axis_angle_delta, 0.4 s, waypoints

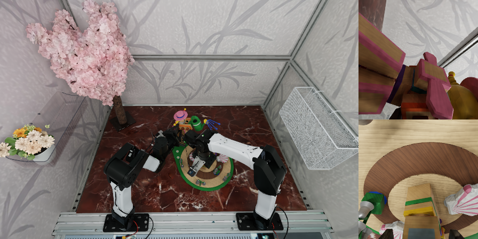R 259 -70 83, 13 -15 -98, 65 76 -3, 53. L 424 64 152, 88 -47 1, 21 41 89, 31. Camera -128 68 882, 64 -1 -77, -1 -100 0

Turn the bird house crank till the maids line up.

right position: -1.0 -0.2 6.8; rotation: 0.88 0.47 0.12 1.0; gripper: 5.4
left position: 0.0 0.0 0.0; gripper: 0.0
